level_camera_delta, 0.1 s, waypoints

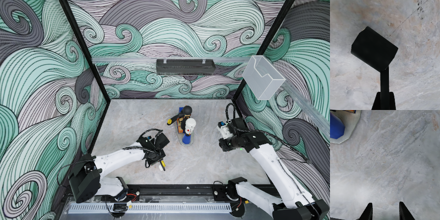R 331 690 349, -3 92 38, 96 -9 27, 31. L -31 784 307, 18 97 17, 88 -23 42, 8. Camera 869, 0 75 66, 100 0 0

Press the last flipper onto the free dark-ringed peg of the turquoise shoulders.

R482500502518510497504 L519482505511519486492
